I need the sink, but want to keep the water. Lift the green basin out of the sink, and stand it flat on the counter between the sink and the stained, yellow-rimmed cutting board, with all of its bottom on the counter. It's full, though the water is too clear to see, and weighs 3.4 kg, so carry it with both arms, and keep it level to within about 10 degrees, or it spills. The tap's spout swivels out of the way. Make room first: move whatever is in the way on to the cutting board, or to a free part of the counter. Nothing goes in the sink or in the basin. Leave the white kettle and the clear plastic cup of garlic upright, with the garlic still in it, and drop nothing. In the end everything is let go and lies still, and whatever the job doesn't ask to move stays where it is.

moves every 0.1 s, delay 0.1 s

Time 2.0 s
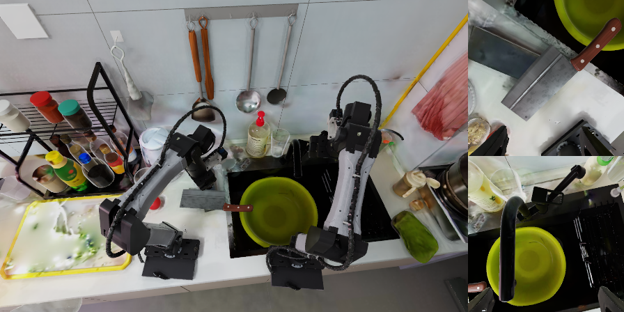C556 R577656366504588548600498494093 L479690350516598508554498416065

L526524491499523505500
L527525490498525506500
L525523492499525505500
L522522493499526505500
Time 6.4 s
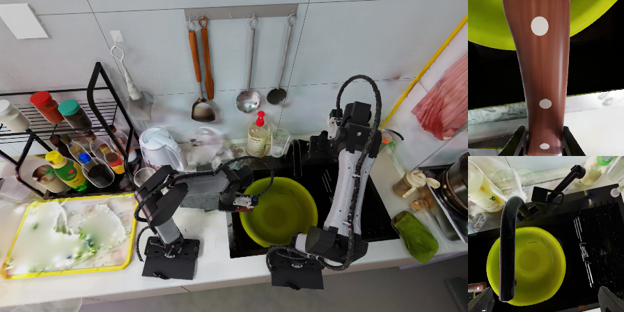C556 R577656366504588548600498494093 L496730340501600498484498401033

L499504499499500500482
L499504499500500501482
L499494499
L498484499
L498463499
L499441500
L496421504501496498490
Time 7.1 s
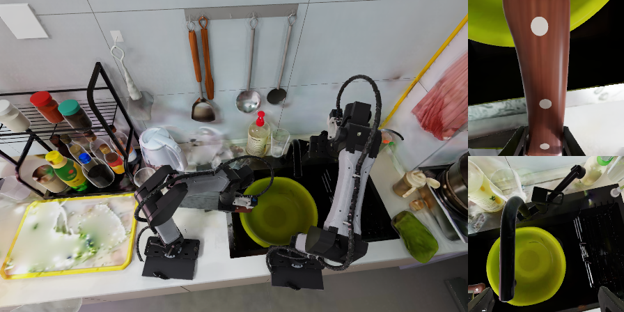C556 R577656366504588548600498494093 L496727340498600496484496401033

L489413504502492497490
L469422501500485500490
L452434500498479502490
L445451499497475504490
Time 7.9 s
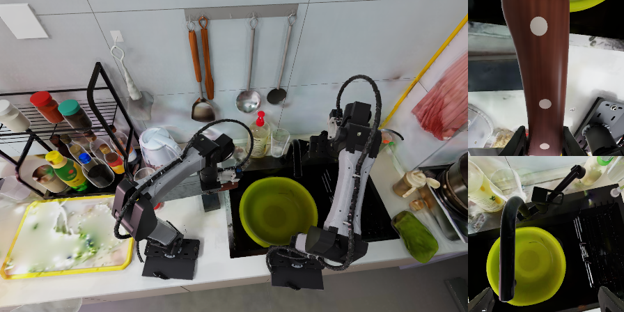C556 R577656366504588548600498494093 L481696345501600497514496401033

L470481503502482499490
L467481503502481500490
L464482502503480500490
L468483502503482499490
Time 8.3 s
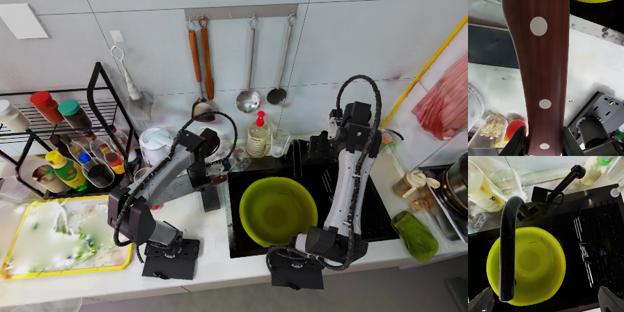C556 R577656366504588548600498494093 L472694347501600496533496406033

L464483500503482500490
L462484498502483500490
L460486498502483500490
L457486495502485501490
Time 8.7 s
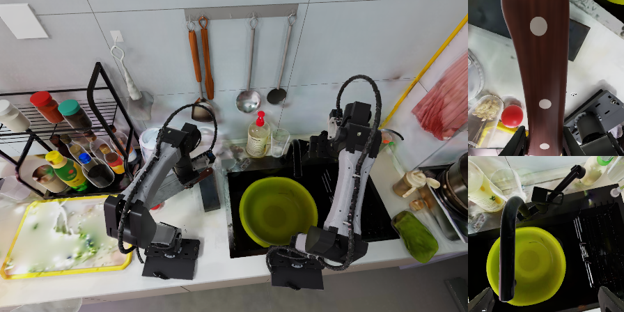C556 R577656366504588548600498494093 L461692349503600497552496415033

L457487493502488501490
L455487491502489501490
L466489491502493501490
L467490489502496501490
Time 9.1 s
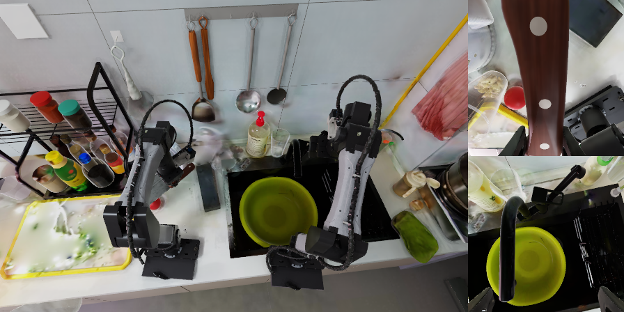C556 R577656366504588548600498494093 L448691350503600498567496425033

L464490487502497501490
L457491485502495501490
L468491487
L470492486
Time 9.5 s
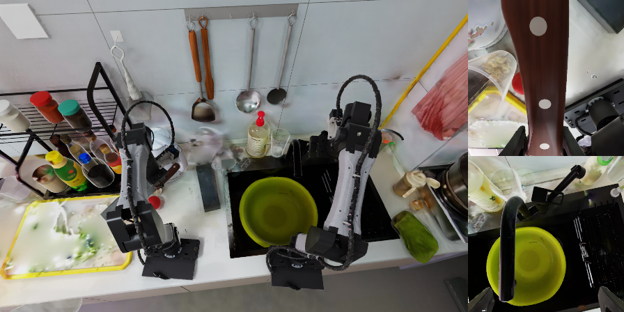C556 R577656366504588548600498494093 L436690347504600498573496432033

L467493484501503502490
L460493481502502502490
L469493485501503502490
L469494486501506502490
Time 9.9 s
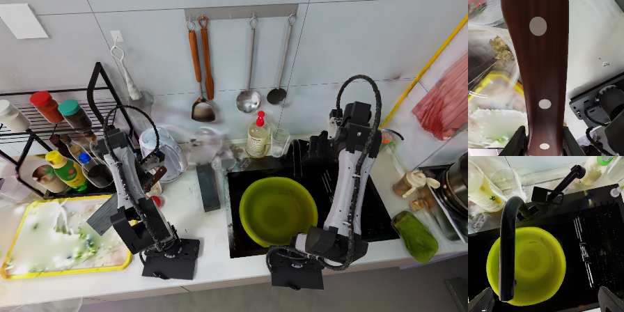C556 R577656366504588548600498494093 L425690343505600499575496434033

L466495486501507502490
L458495483502506503490
L466493488503506504490
L465491491503507505490
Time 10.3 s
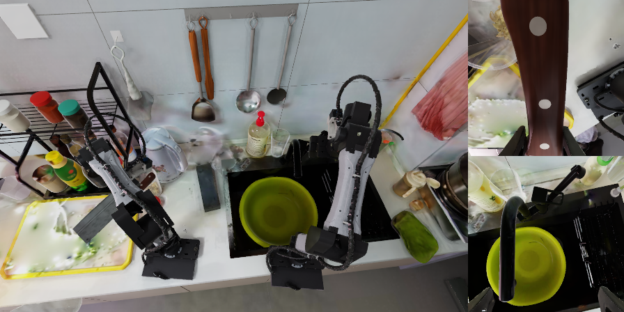C556 R577656366504588548600498494093 L415692337507600497574493433033

L461491491503507505490
L453491489503506505490
L462492491503505505490
L461491493503506505490
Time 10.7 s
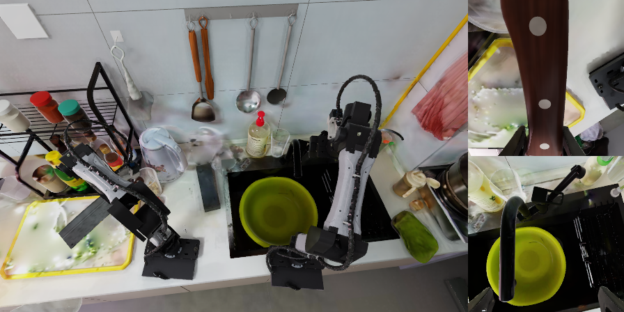C556 R577656366504588548600498494093 L405693333508600498572493431033

L459490492502505505490
L452490490502504505490
L462491492502503505490
L462491494502503506490
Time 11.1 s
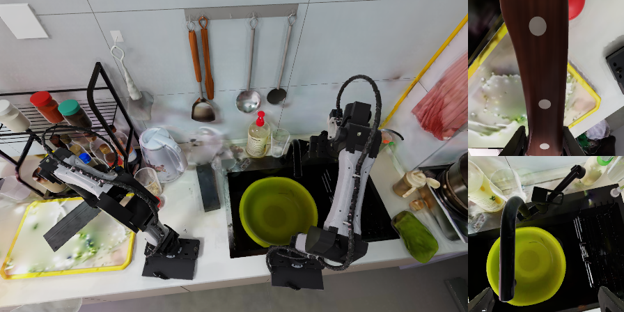C556 R577656366504588548600498494093 L393693330508600498570493429033

L459490494502503506490
L451489493501501506490
L460490494501501505490
L461490495501500505490
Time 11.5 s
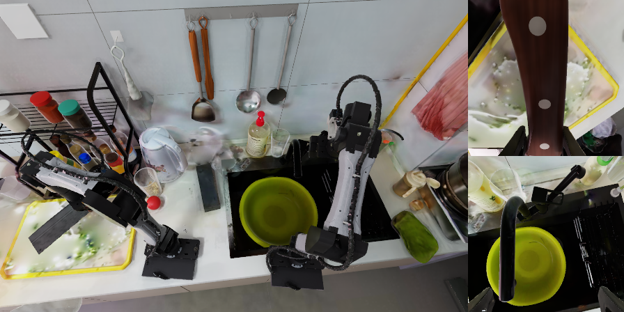C556 R577656366504588548600498494093 L381694328508600499569494428033

L459489495501500505490
L452488495501499505490
L462489495501499505490
L465491496500498503490
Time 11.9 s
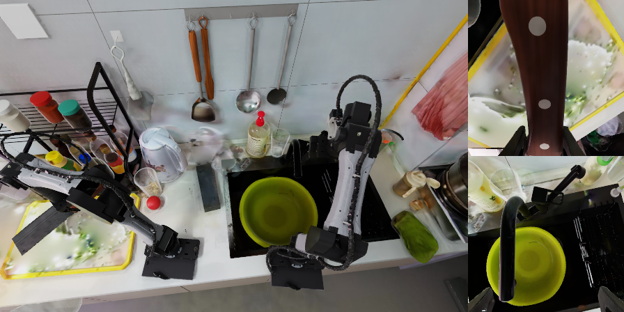C556 R577656366504588548600498494093 L368695328506600500570496429033

L465492496500498503490
L456493496500497503490
L466494495500497504490
L470500495500497503490
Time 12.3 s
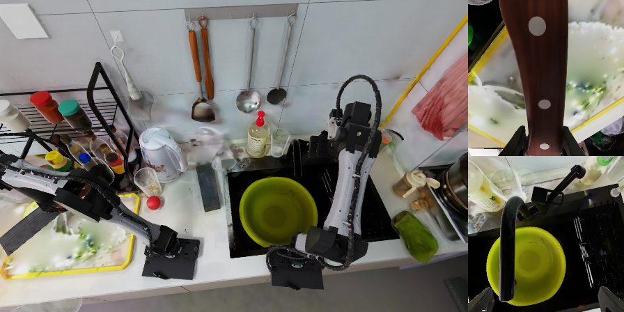C556 R577656366504588548600498494093 L355697328506600500571496430033

L472505495500497502490
L463509496500497503490
L469507495500498503490
L475512496500498504490
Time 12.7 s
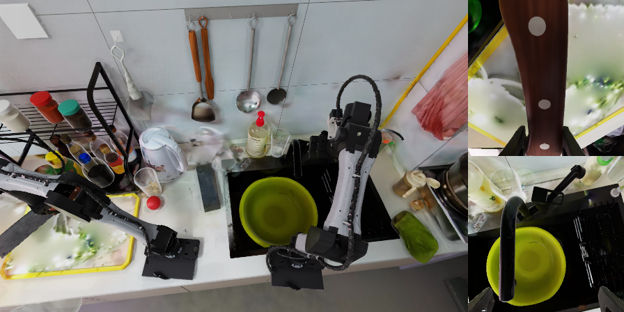C556 R577656366504588548600498494093 L346702328507600500573495431033

L481516496500498504490
L478523497500498505490
L480521496500498504490
L483527496500498504490
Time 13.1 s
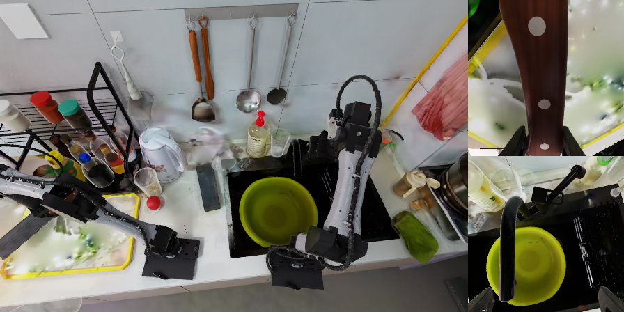C556 R577656366504588548600498494093 L342710328508600500573494432033

L486526496500498505490
L488524496500498505490
L486518497501498506490
L485512497501498507490
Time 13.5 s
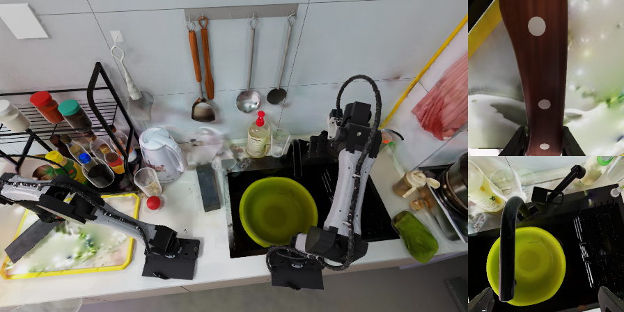C556 R577656366504588548600498494093 L342721327510600499573492432033

L487510497501498506490
L489509497500499505490
L490506497500499505490
L491503497500499504490
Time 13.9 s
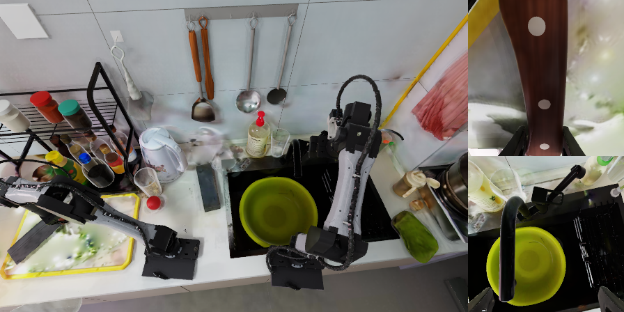C556 R577656366504588548600498494093 L340727327508600500573494432033

L492502496500499504490
L491501497500499504490
L492502496500499504490
L492502496500499504490
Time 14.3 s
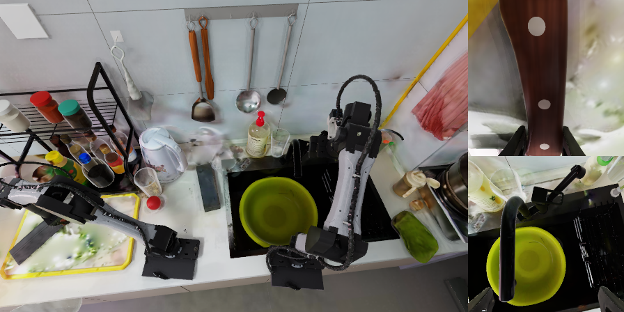C556 R577656366504588548600498494093 L340730327507600500573495432033

L494500496500499503490
L495498496
L495498496
L495498497
L495498497
L495498497
L495498497
L495498497
L495498497
L495498497
L495498497500499502540
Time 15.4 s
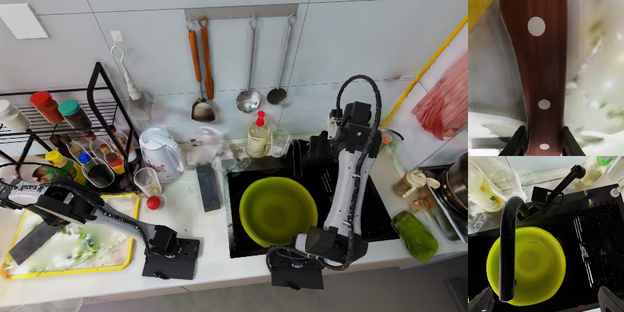C556 R577656366504588548600498494093 L339730327506600500574496432033

L496497497500499502540
L499495499500499501540
L503494501500500499522
L510485501500500498516
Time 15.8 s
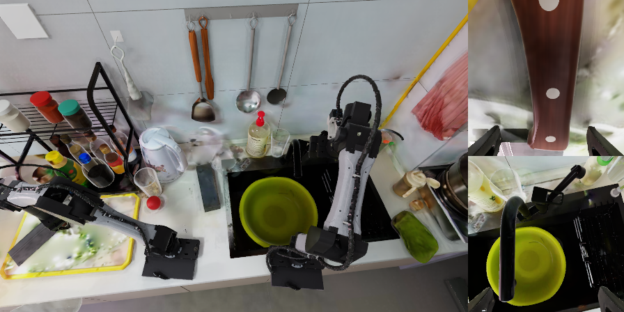C556 R577656366504588548600498494093 L337730326502600499574498433082

L514477501501500498505
L532464499
L548451497
L555449497
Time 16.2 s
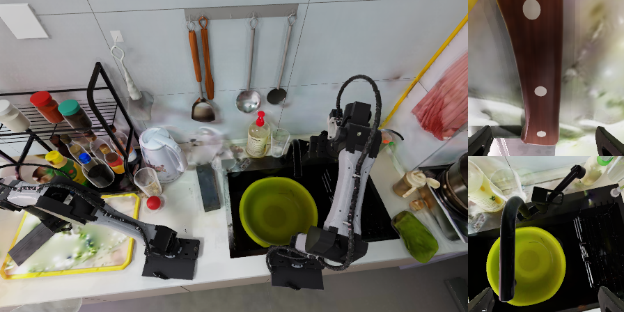C556 R577656366504588548600498494093 L341727325503600499574497433092

L550454500
L548465501
L539480502501500496500
L540481504501500496500
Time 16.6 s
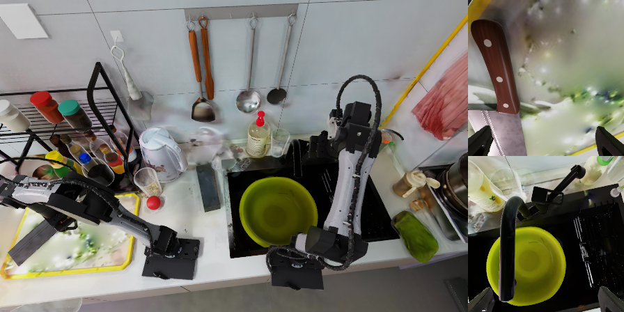C556 R577656366504588548600498494093 L354714322500600499574499433092

L542479506501500497500
L550475506501500497500
L541476506
L541477506501499497500
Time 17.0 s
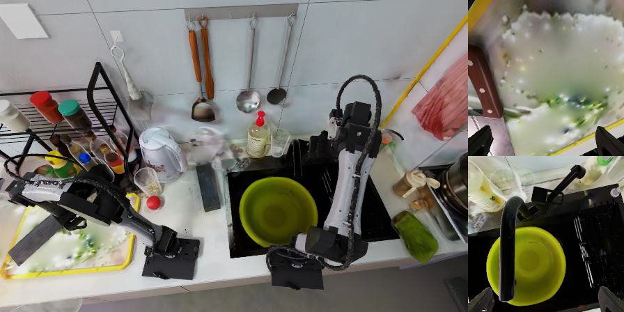C556 R577656366504588548600498494093 L364709322501600499574499432092

L544480507501499496500
L552480508501499495500
L544482507502499496500
L544481508502498496500
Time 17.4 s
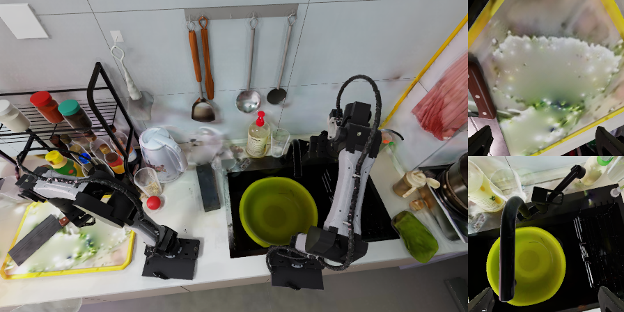C556 R577656366504588548600498494093 L374704323500600499573499432092

L546483510502498495500
L553483514502498494500
L545485511502498494500
L546486512502497494500
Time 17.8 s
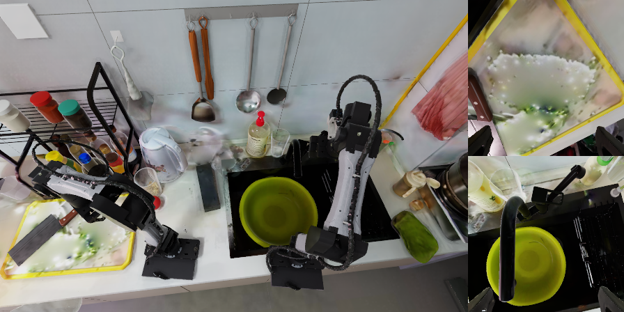C556 R577656366504588548600498494093 L385699326500600500573500431092

L548488513502497494500
L555487516502497494500
L546488512502497494500
L545488511502495494500
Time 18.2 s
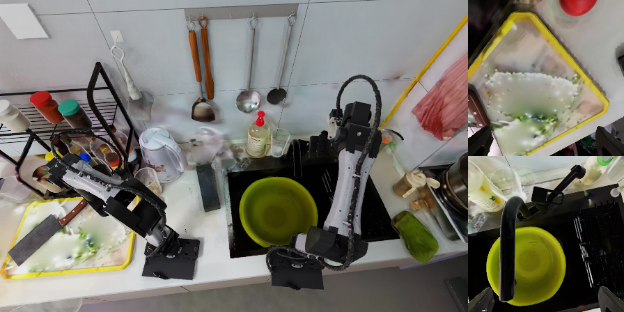C556 R577656366504588548600498494093 L396696330500600501572501430092

L547491512502494493500
L554491514502494493500
L546491511502495494500
L545492509501493494500
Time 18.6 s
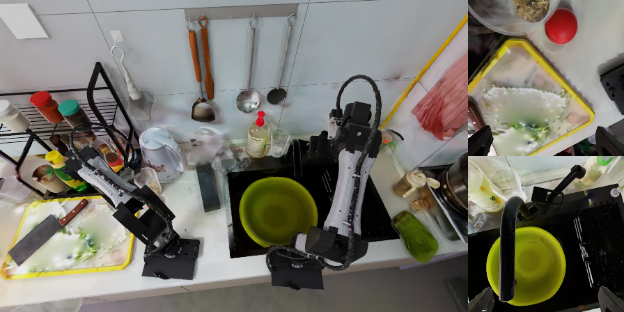C556 R577656366504588548600498494093 L407693335501600503572501431092

L547494509501492494500
L553494511501492494500
L544494507501492494500
L543494506501490494500
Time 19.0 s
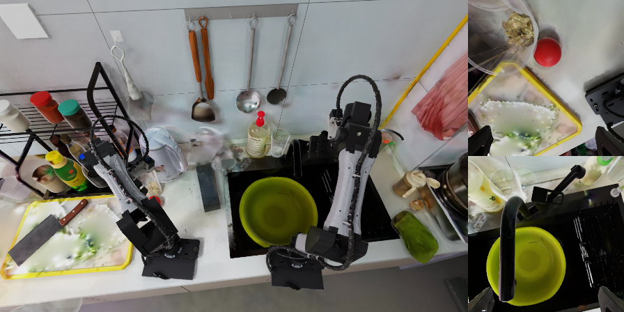C556 R577656366504588548600498494093 L419691340501600505573502431092

L545497506500489494500
L551497508500490494500
L541497504500490495500
L539499503500488495500
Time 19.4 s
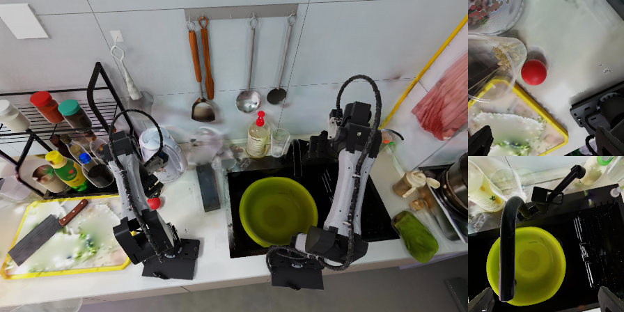C556 R577656366504588548600498494093 L431690344503600506575502433092

L542502504500487495500
L548503506500487495500
L537501505501487496500
L534503507502484496500
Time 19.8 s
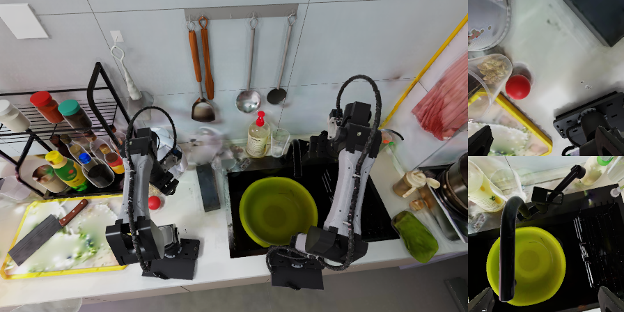C556 R577656366504588548600498494093 L444691347504600506578500437092

L536507508502483497500
L543511510502483497500
L533508509502485498500
L529512512502481498500
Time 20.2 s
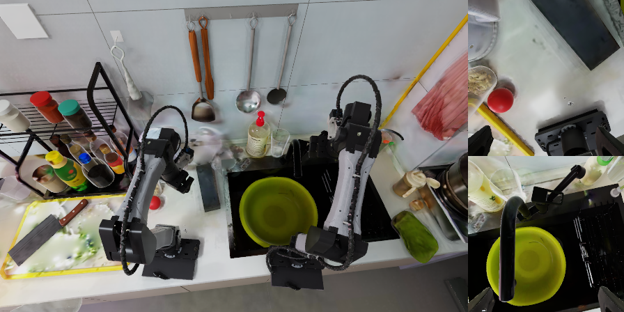C556 R577656366504588548600498494093 L456694349506599508583500444092

L529517514502479499500
L534523515502478499500
L525516512502482499500
L520518516503479499500
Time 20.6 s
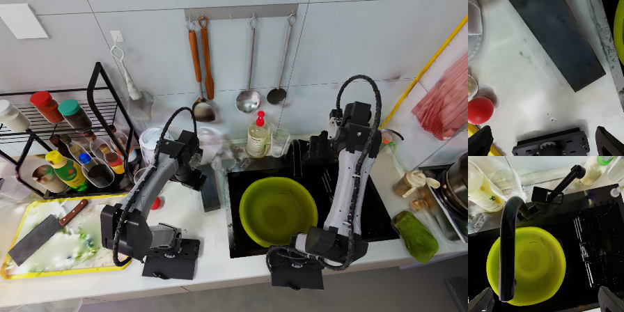C556 R577656366504588548600498494093 L466700353505599509590499456092

L520522518503477499500
L518523516502478500500
L518528518502477500500
L516529521504475500500
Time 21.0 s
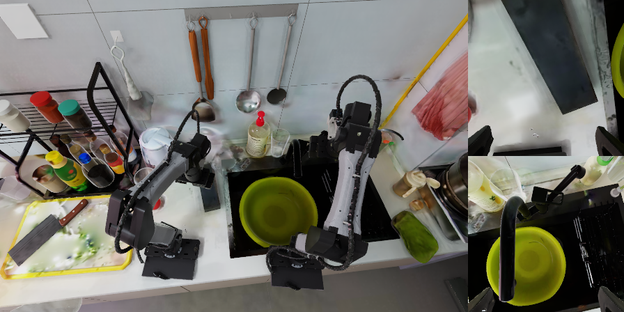C556 R577656366504588548600498494093 L471707358503599510596500473092

L513525518504478500500
L511528518503479500500
L510530519504478500500
L508531518503479500500
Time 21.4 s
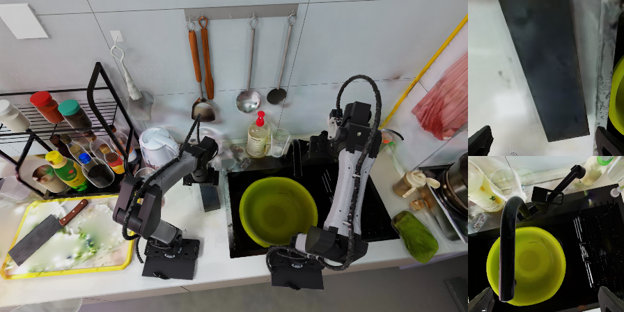C556 R577656366504588548600498494093 L475716363501599512600500493092

L507530514503483500500
L506524512503486500500
L505520510503489500500
L504518508502491500500
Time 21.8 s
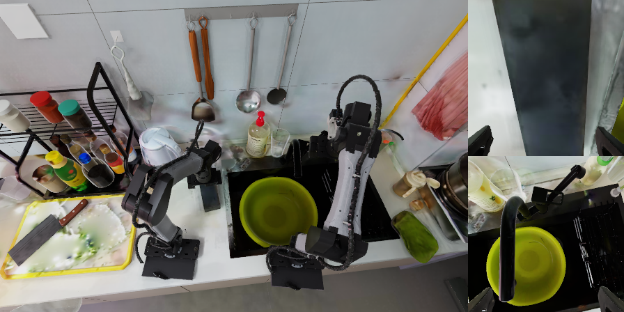C556 R577656366504588548600498494093 L476726368499599512600500508092

L503515505502493501500
L502510503502495501500
L501508502501497501500
L501508500
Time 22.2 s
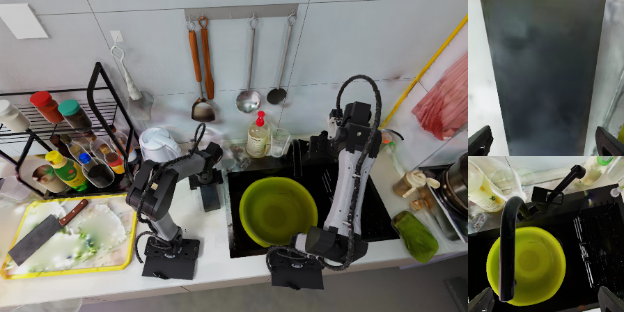C556 R577656366504588548600498494093 L477730370499599514599499514092

L501510499
L500512498499498502500
L500511498499498502500
L500509498
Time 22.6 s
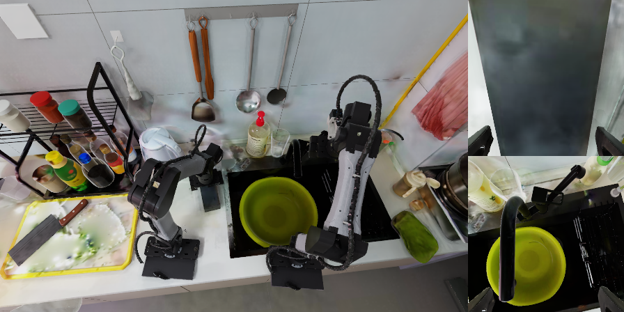C556 R577656366504588548600498494093 L477733371499599514599499515092

L500505498
L500503498
L499502497
L499502497
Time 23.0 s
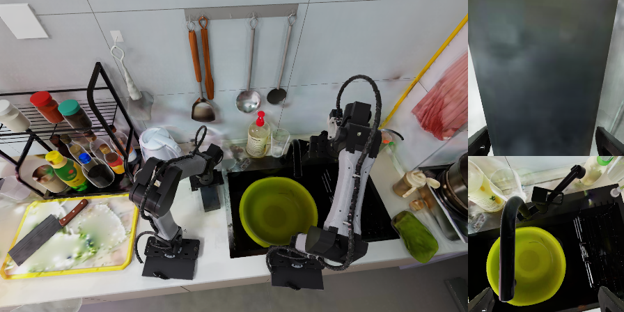C556 R577656366504588548600498494093 L477734371499599515599499515092

L499502496
L499502496
L499502496
L499502496
L499502496
L499502496
L499502496
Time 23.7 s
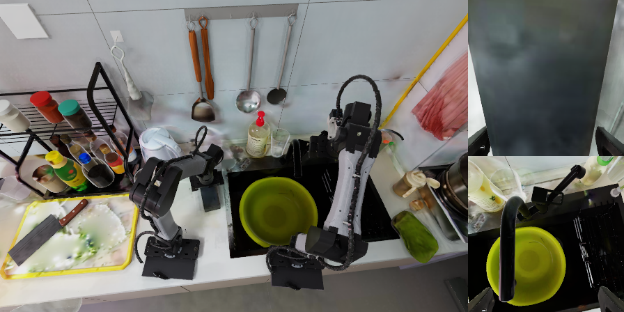C556 R577656366504588548600498494093 L478734371498599515599499516092

L498501497
L498501497
L499501498
L499500498
L499500498
L499500498
L499500498
L499500498
L499500498
L499500498
L499500498
hold
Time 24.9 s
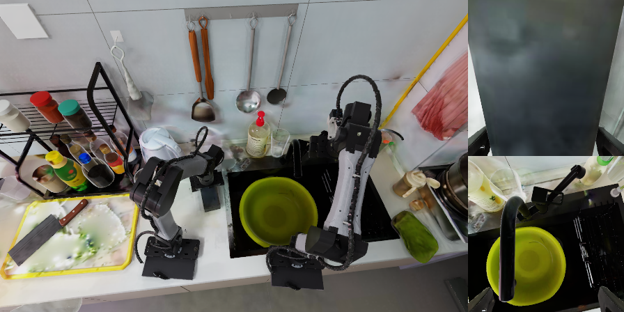C556 R577656366504588548600498494093 L477734370497599514599500517092

hold
hold
hold
hold
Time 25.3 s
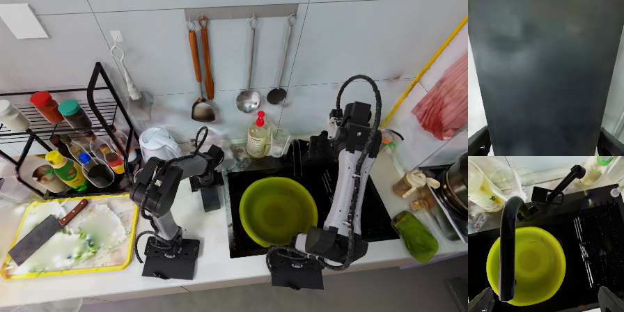C556 R577656366504588548600498494093 L477735370497599514599501517092

L500500500501500500460
L500500500501500500460
L500499501501500500477
L500499501501500500484
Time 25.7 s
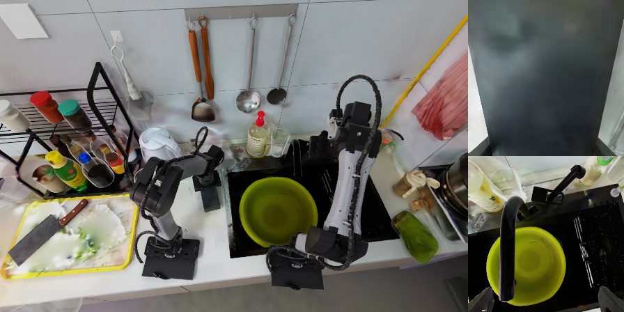C556 R577656366504588548600498494093 L477735370497599514599501516068

L500499501501500500484
L500499500501500500484
L501490500
L502481499501499500490
L511463493501496500490
L520445488501492499490
L531431482502486498490
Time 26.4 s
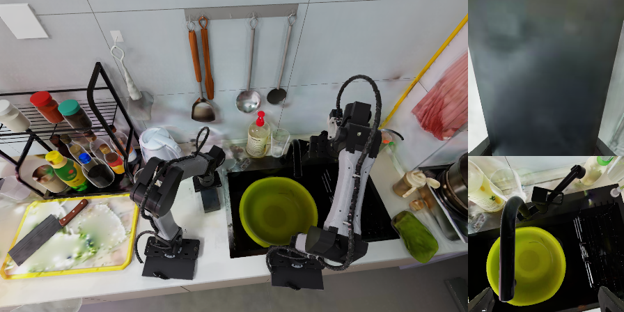C556 R577656366504588548600498494093 L478733367494599510598504517068

L539422484507480497490
L536424485509474496490
L526430482508470497490
L507439483506467498490
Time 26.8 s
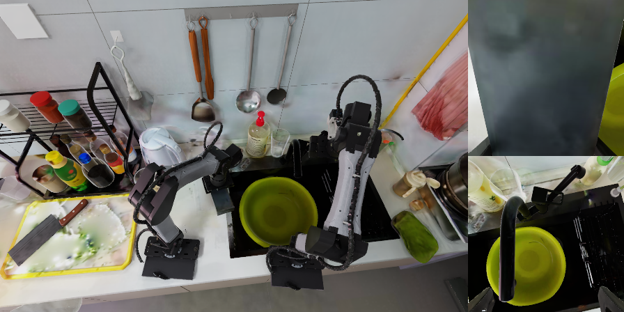C556 R577656366504588548600498494093 L491717360494599510596503529068

L493444484505466500490
L480446489506466500490
L473447492507467499490
L465449496507469498490
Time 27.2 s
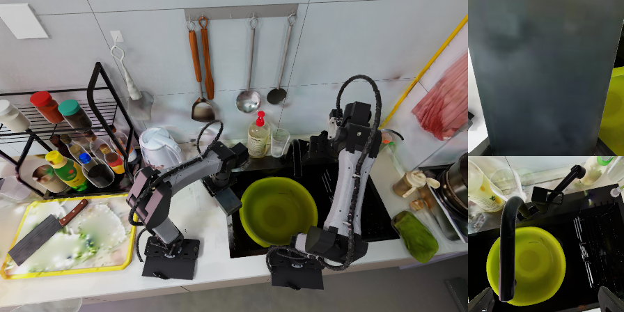C556 R577656366504588548600498494093 L490707355489599506583506555068

L458452497507470498490
L465461499506478499490
L464465497506481499490
L463467497506482499490
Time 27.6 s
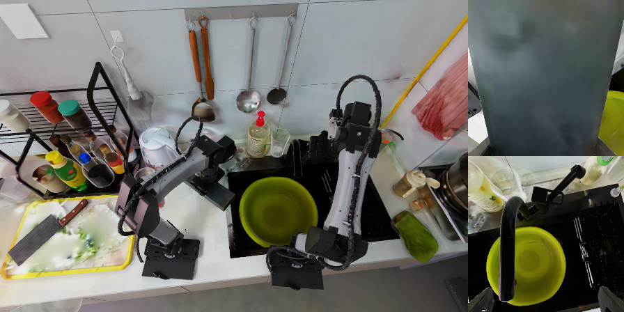C556 R577656366504588548600498494093 L479699354486599504565506575068

L462468499506482498490
L458470496506483499490
L456472493505484499490
L453474492505484500490
